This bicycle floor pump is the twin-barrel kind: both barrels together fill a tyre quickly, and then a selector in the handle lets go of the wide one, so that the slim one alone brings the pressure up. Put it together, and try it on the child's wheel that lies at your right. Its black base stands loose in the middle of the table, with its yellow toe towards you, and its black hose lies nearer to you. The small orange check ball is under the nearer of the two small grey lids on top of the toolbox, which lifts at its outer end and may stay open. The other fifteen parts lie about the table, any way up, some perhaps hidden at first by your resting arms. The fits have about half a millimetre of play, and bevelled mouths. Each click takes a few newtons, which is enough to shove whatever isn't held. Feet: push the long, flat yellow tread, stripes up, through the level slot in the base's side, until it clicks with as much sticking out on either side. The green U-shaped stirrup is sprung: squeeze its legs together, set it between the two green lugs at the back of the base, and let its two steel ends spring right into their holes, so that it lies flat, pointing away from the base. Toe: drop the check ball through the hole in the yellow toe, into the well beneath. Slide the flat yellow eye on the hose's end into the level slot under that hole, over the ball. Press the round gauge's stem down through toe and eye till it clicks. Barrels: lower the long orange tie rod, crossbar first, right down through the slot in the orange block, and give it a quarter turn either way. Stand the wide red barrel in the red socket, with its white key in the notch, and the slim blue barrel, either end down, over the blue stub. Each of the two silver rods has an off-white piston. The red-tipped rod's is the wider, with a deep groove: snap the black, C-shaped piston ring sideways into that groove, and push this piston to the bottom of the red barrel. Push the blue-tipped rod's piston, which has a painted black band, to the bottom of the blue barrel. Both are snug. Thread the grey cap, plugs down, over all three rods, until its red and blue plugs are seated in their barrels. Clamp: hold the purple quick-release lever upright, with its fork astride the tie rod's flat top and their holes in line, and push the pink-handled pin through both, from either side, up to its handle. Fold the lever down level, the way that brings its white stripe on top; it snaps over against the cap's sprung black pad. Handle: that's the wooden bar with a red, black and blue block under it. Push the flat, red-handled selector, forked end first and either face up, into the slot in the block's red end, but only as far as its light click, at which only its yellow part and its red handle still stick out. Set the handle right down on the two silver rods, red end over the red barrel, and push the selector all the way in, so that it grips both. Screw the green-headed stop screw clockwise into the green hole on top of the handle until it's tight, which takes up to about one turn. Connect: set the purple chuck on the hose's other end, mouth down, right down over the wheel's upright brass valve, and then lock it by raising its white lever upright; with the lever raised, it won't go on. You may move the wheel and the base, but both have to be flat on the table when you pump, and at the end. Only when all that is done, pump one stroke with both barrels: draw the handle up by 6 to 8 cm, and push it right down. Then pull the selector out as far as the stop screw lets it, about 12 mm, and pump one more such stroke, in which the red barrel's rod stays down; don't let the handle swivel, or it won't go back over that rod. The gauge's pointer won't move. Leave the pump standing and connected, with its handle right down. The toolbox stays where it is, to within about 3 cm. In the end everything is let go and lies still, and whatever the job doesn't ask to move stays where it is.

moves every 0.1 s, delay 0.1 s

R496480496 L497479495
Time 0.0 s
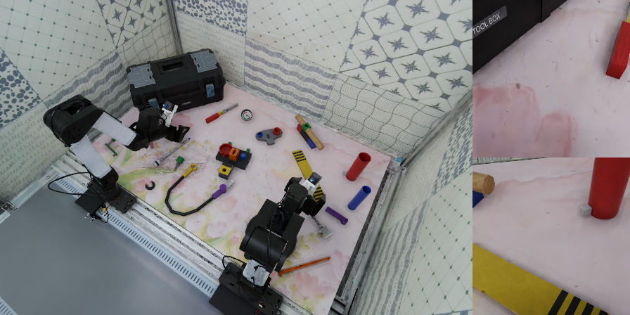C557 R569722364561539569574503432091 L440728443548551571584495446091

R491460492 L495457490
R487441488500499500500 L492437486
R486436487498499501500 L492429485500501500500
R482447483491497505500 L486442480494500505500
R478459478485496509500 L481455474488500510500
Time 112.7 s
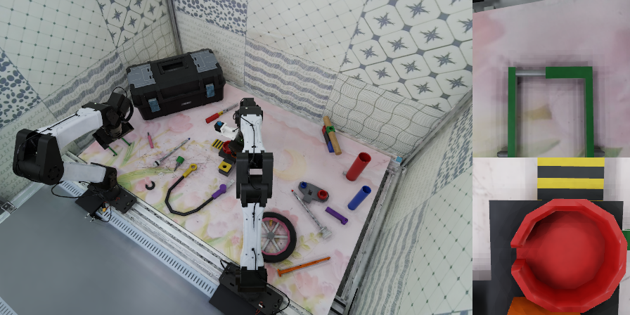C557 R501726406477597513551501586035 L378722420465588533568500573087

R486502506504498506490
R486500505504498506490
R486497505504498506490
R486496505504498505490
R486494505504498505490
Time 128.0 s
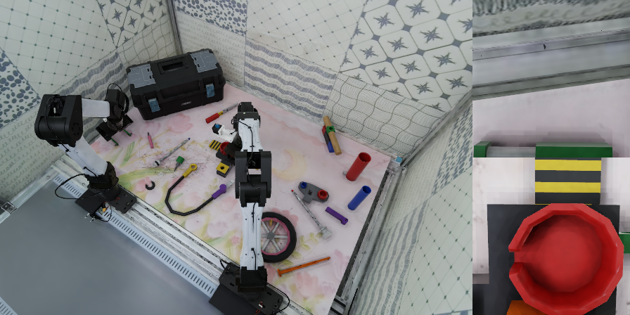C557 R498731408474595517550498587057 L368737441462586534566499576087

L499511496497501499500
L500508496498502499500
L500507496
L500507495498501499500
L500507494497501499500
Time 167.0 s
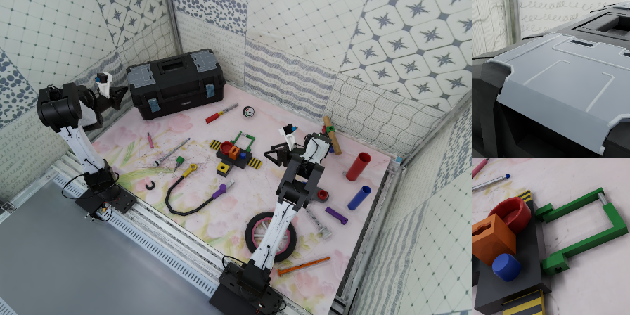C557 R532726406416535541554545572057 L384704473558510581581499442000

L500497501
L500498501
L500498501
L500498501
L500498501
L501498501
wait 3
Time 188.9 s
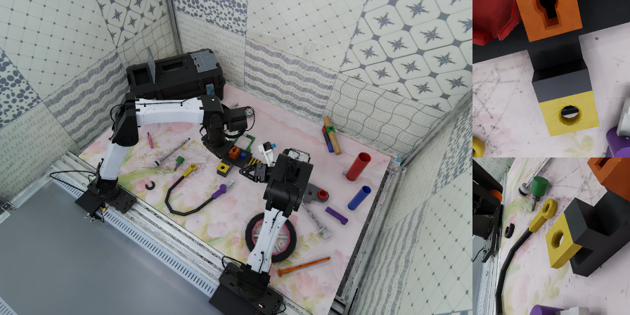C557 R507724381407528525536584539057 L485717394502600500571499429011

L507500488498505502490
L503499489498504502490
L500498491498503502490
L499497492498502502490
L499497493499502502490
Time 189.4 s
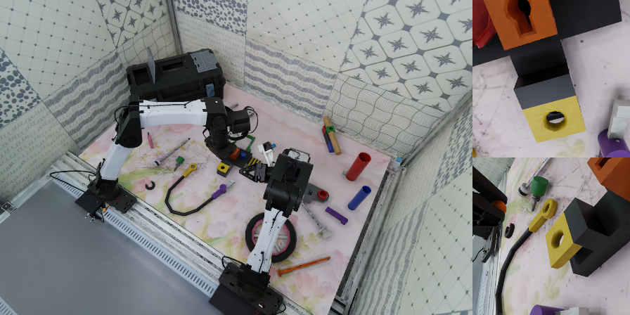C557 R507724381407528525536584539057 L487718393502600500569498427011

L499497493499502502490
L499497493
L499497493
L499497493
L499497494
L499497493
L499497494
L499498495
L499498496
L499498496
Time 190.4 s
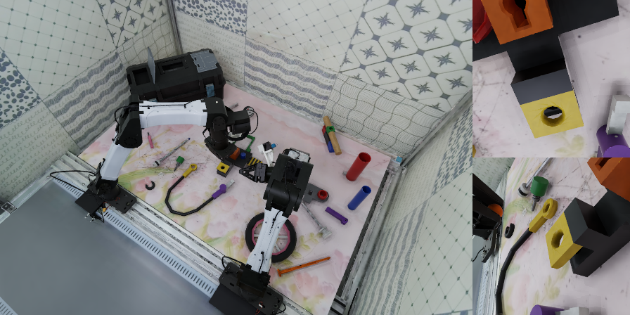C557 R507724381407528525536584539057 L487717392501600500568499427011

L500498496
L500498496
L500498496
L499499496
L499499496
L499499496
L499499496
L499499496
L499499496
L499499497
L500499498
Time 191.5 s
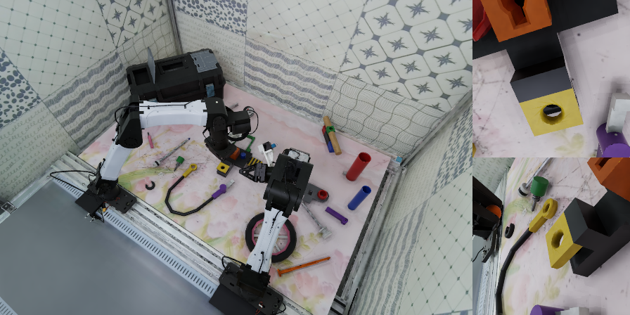C557 R507724381407528525536584539057 L487717391501600499568499426011

hold
hold
hold
L500510501
L499519502
L499521502
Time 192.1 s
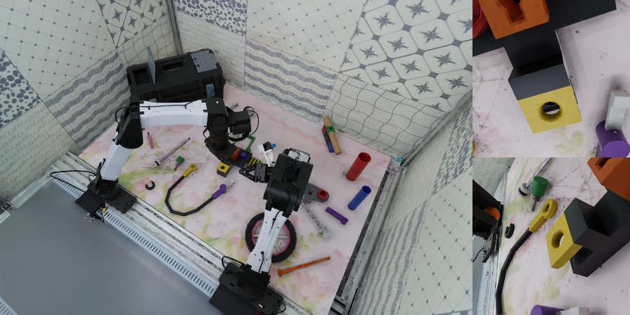C557 R507724381407528525536584539057 L487718391500600499567499426011

L500522502
L503519503
L503519503
L502517503
L502515504
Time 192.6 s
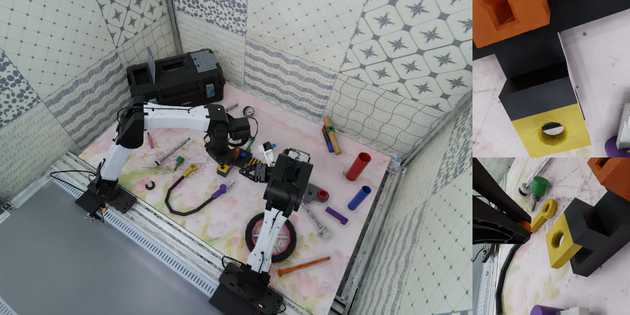C557 R507724381407528525536584539057 L486725391499600499567500426011

L501514504
L500514503
L500514503
L500514503
L500512503
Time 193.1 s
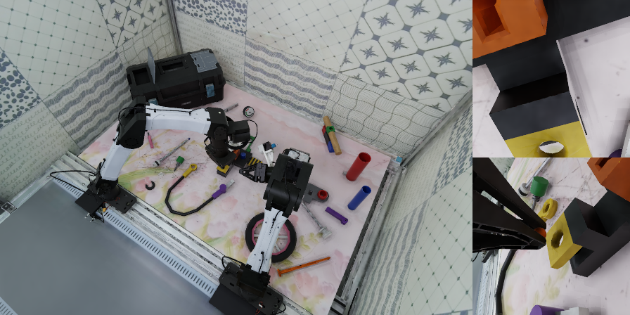C557 R507724381407528525537584539057 L487728391500600499567499426011

L499510503
L499507503
L499506503
L498506503
L498506503
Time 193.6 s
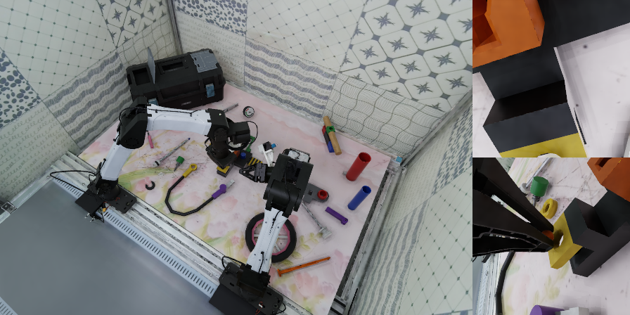C557 R507724381407528525537584539057 L487729391500600499567499426011

L498506503
L498506502
L498506502
L498505502
L498504502
L498503502
L498503501
L498503502
L498503501
L498503501
L499503502
L499503502
L499503502
L499502502
L499502502
L499503502
L499502502
L499502502
L499502502
L499502502
L499502503
L500502503
L499503503
L500502502
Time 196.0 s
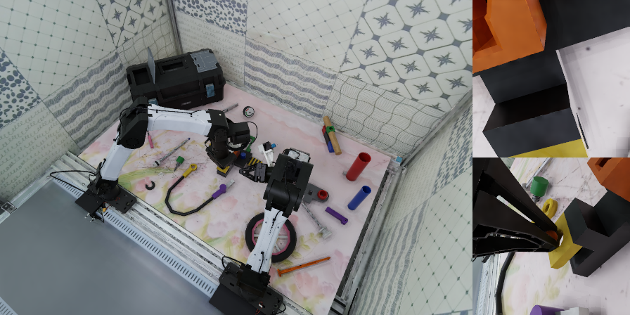C557 R507724381407528525537584539057 L487730391500600499567499426011

L500501502500500501514
L500501501500500501512
L500501502500499500510
L501500502
hold
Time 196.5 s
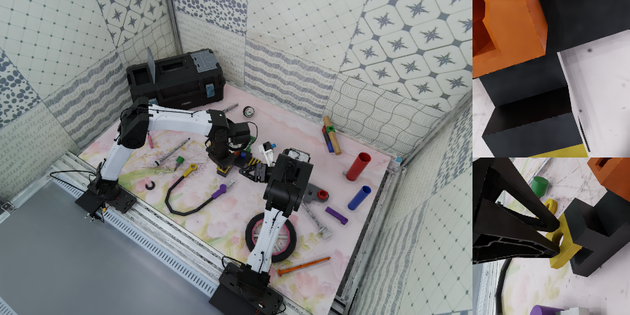C557 R507724381407528525537584539057 L487731391499600499567499426021

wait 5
L500486501
L499471500
L485460498502499498517
L469456494505497497517
L454461491506496496510
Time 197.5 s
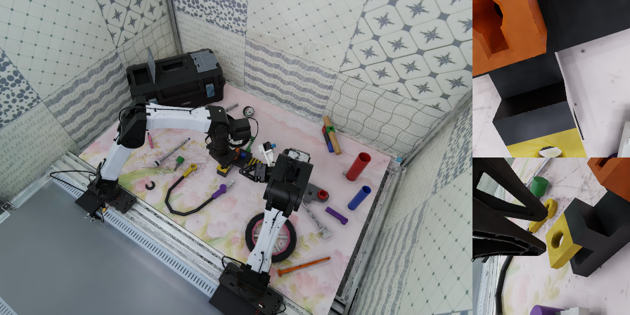C557 R507724381407528525537584539057 L484726391500600499567499426038

L453462493509494493500
L459468495510494491500
L463482495511494490500
L465493495511494490500
L467498496510494490500
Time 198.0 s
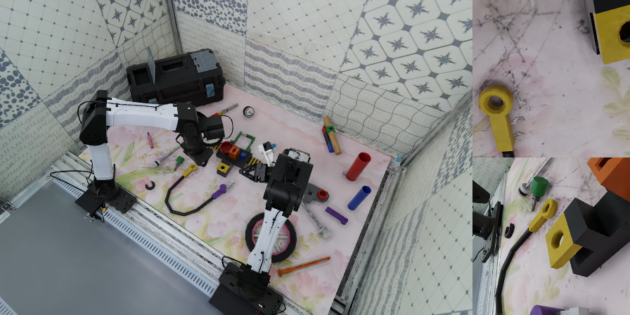C557 R507724381407528525537584539057 L463718388503600506572502431038

L481495500509496490500
L488495501508496490500
L491497502508497490500
L488500500507497492500
L490498500507497493500
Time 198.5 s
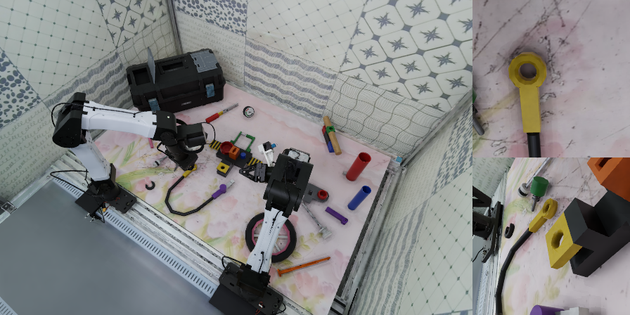C557 R507724381407528525537584539057 L453721387508599513575503434038

L495496501506497492500
L496496501506498493500
L495495501505498494500
L496495501505499494500
L496495501505499494500
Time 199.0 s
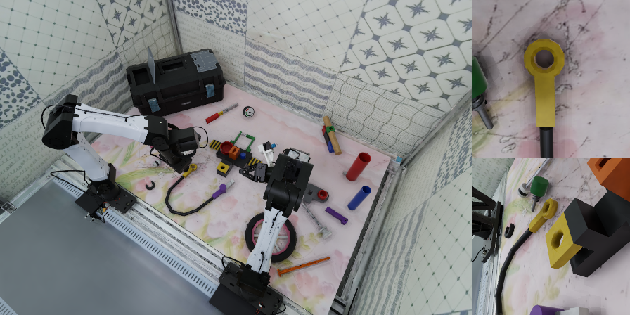C557 R507724381407528525537584539057 L450722386511598516576502436038

L495496500505499494500
L498494501504499495500
L500493501504499495500
L502492502504499495500
L502493502504499496500
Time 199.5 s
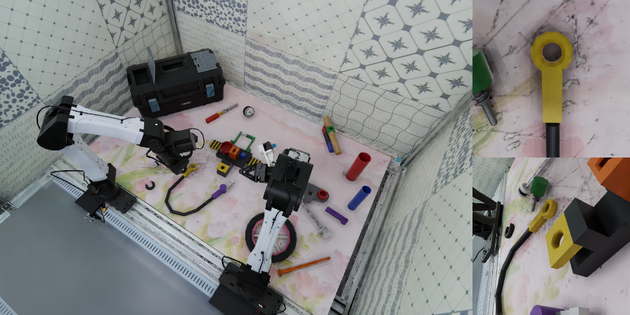C557 R507724381407528525537584539057 L448723386512598517577502436038

L501493501503499496500
L501493501503500496500
L501493501503500496500
L501493501503500496500
L501493501503500496500
L501493501503500496500
L501493501503500496500
L501493501503500496500
L501493501503500497500
L501493501503500497500
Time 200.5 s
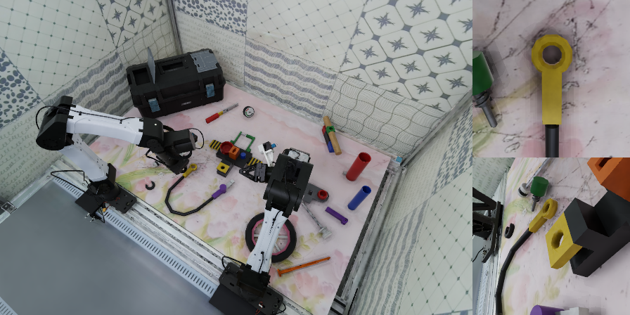C557 R507724381407528525537584539057 L448722386514597518577501436038

L501496501
L501498501
L501498501
L500498501
L500498500
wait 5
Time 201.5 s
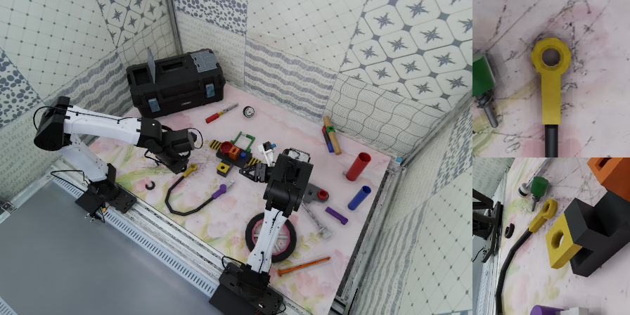C557 R507724381407528525537584539057 L448722386515597520577501436038

hold
L503514505
L505527508
L506535510
L508532510
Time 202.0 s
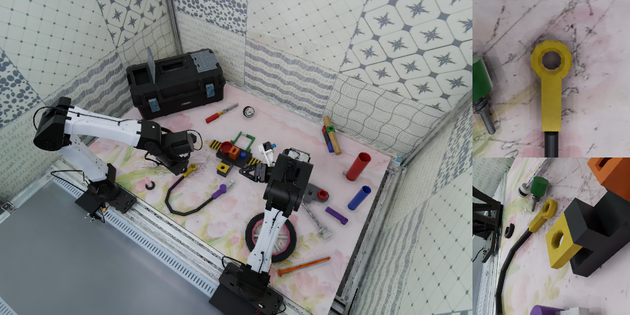C557 R507724381407528525537584539057 L448727387515597520578501437038

L510526509500500499500
L511521507
L509519506
L507518505
L505516505
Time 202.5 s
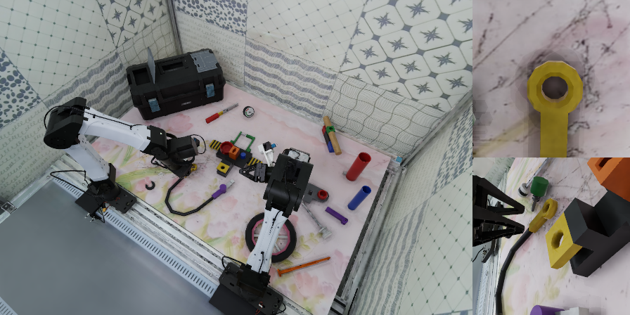C557 R507724381407528525537584539057 L450735389516596521579501438038

L504513504
L503513504
L502513503
L501515503499502502500
L500513503499502502500
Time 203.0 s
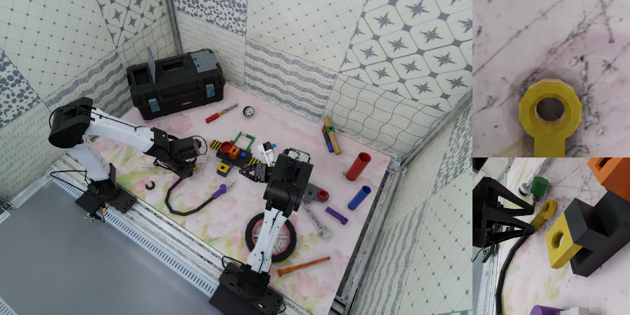C557 R507724381407528525537584539057 L452738390517596521579500438038

L500510502499502502500
L500507501
L500507501
L499507501499502503500
L499507501499502503500
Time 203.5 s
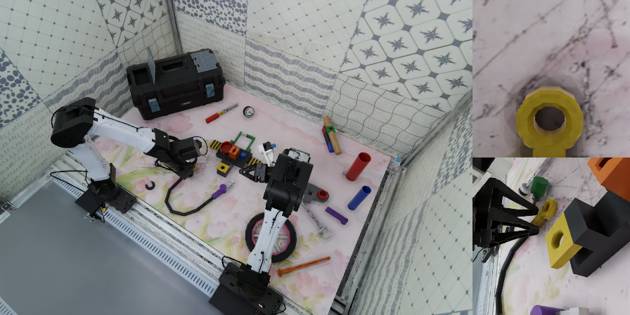C557 R507724381407528525537584539057 L452739391517596522578500438038

L499507501499501503500
L499506501
L499506501
L499505501
L499505501
L499505501
L499505501
L499505501
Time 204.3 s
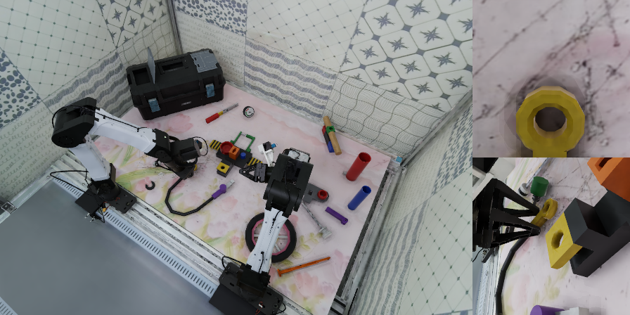C557 R507724381407528525537584539057 L452740391516596522578501438038

L499504501
L501502501
hold
hold
L501501500499501500462
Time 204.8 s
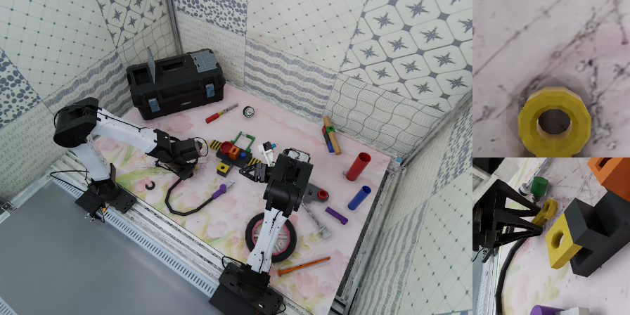C557 R507724381407528525537584539057 L451740391515597521578502437038

L501501500499501500462
L500501500499500500483
L500501499499500500487
L500501499499500500487
L500501499499500500487
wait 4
L500483498
L500466496
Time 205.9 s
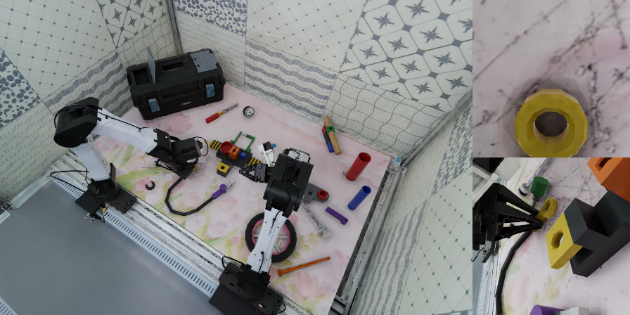C557 R507724381407528525537584539057 L452740391515597521578501437014

L500458497
L501456497
L508464490499498499490
L516471482499496501490
L516479482499496501490
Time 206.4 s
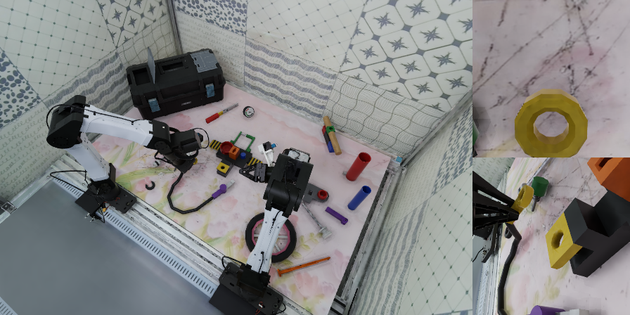C557 R507724381407528525537584539057 L456727390517596520578500437014

L520486480500493501490
L520490481500491502490
L526489478501490501490
L531494478501490500490
L529501480502489500490
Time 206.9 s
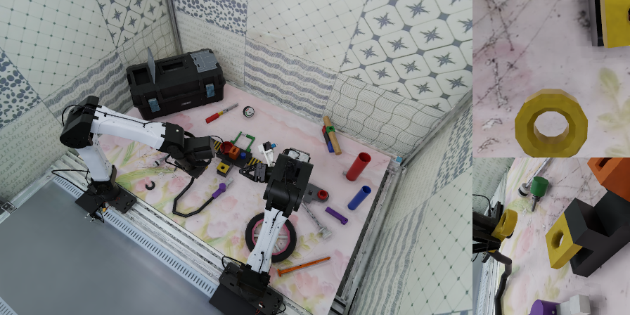C557 R507724381407528525537584539057 L468724380515597519581499441014

L526506483502489500490
L515504489502491500490
L510506495502493499490
L508507498503494499490
L509510498503495499490
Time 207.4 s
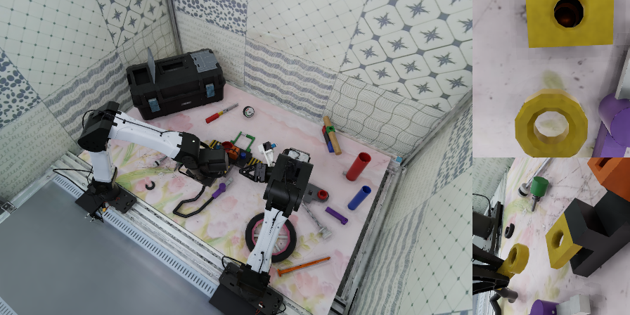C557 R507724381407528525537584539057 L475729376512597519585500448014

L511510498503496498490
L511506498503497497490
L509503500503498497490
L507503501503498497490
L506503503503499498490
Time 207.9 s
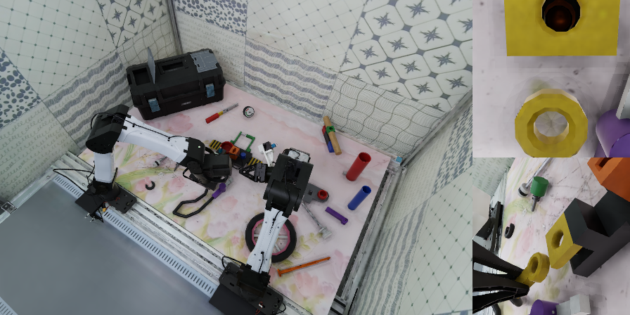C557 R507724381407528525537584539057 L477734375512597520587500450014

L505504504503499498490
L503506505503498499490
L501505505503499499490
L500503504
L498502504
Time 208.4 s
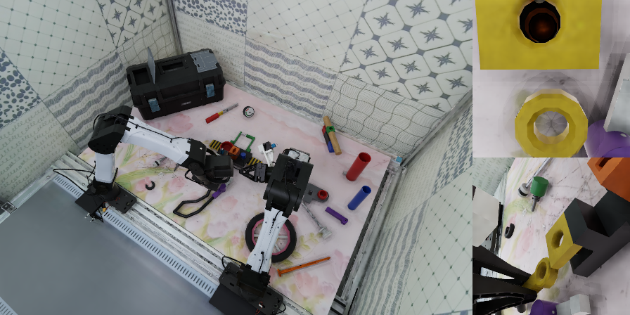C557 R507724381407528525537584539057 L479735375514597520587498450014

L498501504
L497501504503499501490
L497501504503499501490
L497501504503499501490
L497501504503499501490
L497501504503499501490
L497501504503499501490
L497501503
L497501502
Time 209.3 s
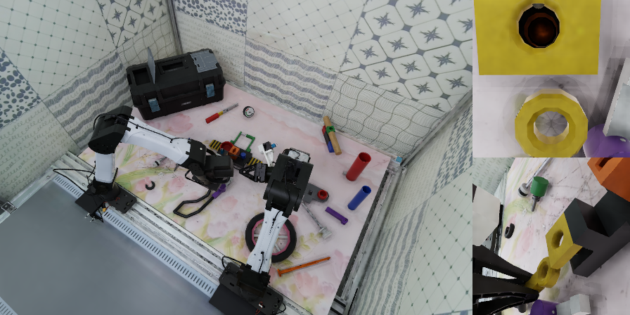C557 R507724381407528525537584539057 L479735376514597521587498450014

L497501501
L498500500
L498500500
L498500500
L498500500
hold
L498500499
L498500499
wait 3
R500501507499497492460 L499501501499500501490
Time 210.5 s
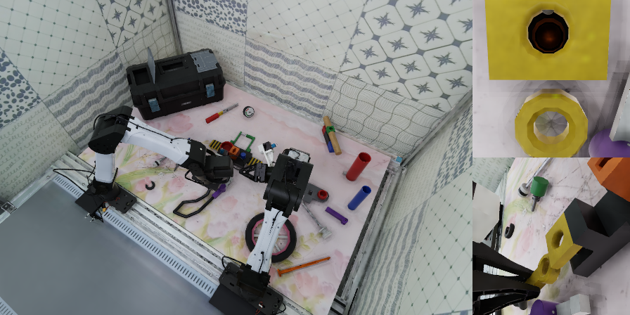C557 R507724381407528525537584539057 L479735376513596523587499451014

R500501514499494485460 L500502502
R500502521499491479461
R501503524498490476481
R502507522496491475494
R503512518493492474500
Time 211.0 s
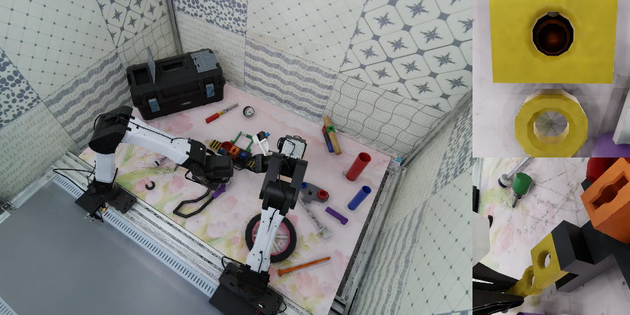C557 R506720391414547518550572548000 L478736376513596523587500451014

R504519514490492475500
R504523513488492474500
R505532509489494479500 L501499498
R506539504489496482500 L501499498
R506542497490498489500 L501499498
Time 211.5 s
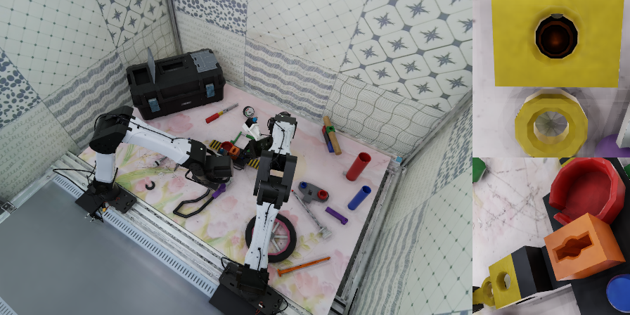C557 R505723399429570509563558552000 L478736377513597523587500451014

R507541497492499493500 L501499498
R507534497495500495500 L501499498
R506530498496500496500 L501499498
R507530497496500496500 L501499498
R508532496495500495500 L501499498
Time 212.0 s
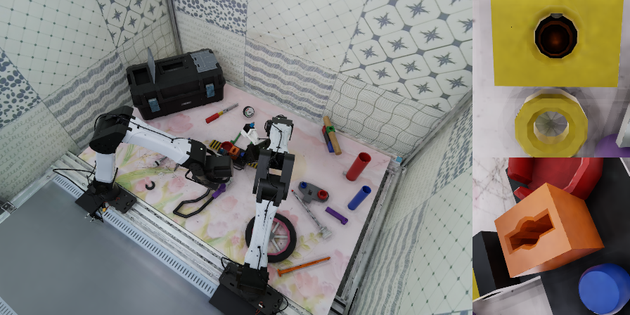C557 R507731398433574504566557550000 L478736377513597523587500451014

R509535494494500494500 L501499498
R510537492493500493500 L501499499
R510536491492500493500
R510534492493500493500
R510535491493499493500
